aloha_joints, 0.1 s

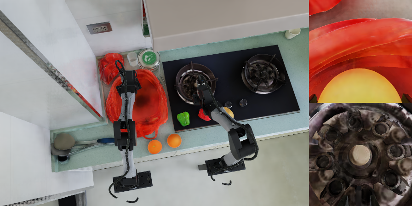R joints 12 98 54 -8 8 10, 418 -192 47, 62 0 -78, 0 -100 0, 25. L joints -9 131 104 -38 -11 -22, 538 205 33, 45 13 -88, 26 -97 -1, 90. Camera 32 111 1350, 28 -3 -96, -17 -99 -2
[-0.165, 2.285, 1.811, -0.655, -0.197, -0.380, 0.96, 0.214, 1.718, 0.937, -0.131, 0.134, 0.169, 0.26]

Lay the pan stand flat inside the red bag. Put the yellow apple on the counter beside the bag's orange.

[-0.165, 2.306, 1.800, -0.651, -0.183, -0.378, 0.52, 0.211, 1.735, 0.939, -0.116, 0.138, 0.173, 0.00]
